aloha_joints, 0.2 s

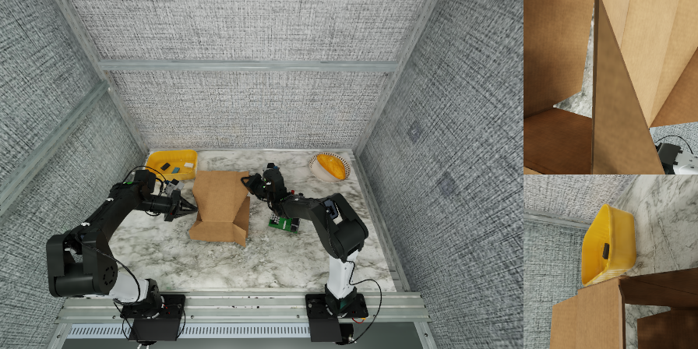R joints 31 108 58 33 -16 70, 428 14 158, 64 71 -29, 1 -39 -92, 3. L joints 6 85 60 -57 57 -14, 279 187 179, 15 -83 -54, 16 -52 84, 0. Camera -125 -52 873, 63 -1 -78, 0 -100 0
[0.096, 1.480, 1.046, -0.987, 0.995, -0.240, 0.00, 0.549, 1.887, 1.016, 0.573, -0.273, 1.224, 0.03]

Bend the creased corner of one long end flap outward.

[0.047, 1.477, 1.032, -0.854, 0.987, -0.326, 0.00, 0.550, 1.884, 1.021, 0.551, -0.273, 1.223, 0.00]
